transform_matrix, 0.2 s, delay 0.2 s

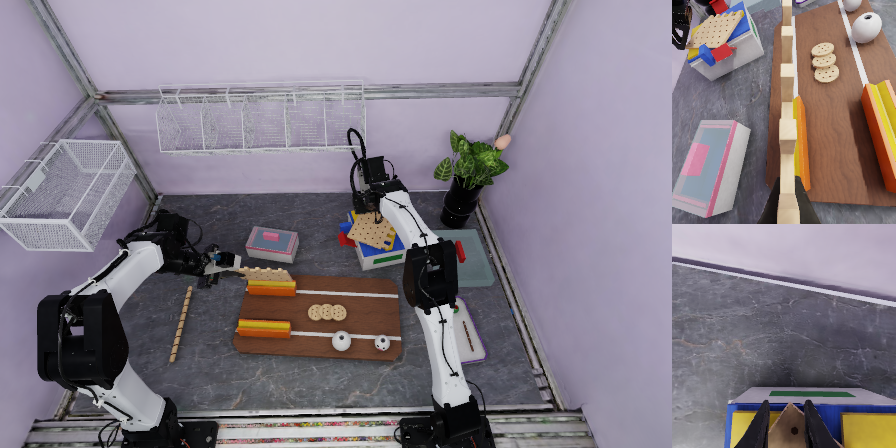R 606 -158 101, 60 14 -79, 22 -98 0, 25. L 342 174 140, 14 -80 -59, -95 7 -32, 6. Camera -118 -63 881, 64 -1 -77, -2 -100 -1
right matrix: 0.774 0.216 0.596 0.606 0.169 -0.976 0.135 -0.158 0.611 -0.004 -0.792 0.101; gripper: 0.025
left matrix: -0.294 -0.946 0.139 0.342 -0.601 0.070 -0.796 0.174 0.743 -0.318 -0.588 0.140; gripper: 0.006

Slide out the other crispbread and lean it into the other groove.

right matrix: 0.772 0.215 0.598 0.606 0.165 -0.977 0.139 -0.157 0.614 -0.009 -0.789 0.101; gripper: 0.024
left matrix: -0.295 -0.945 0.139 0.342 -0.599 0.070 -0.798 0.174 0.745 -0.318 -0.586 0.140; gripper: 0.000
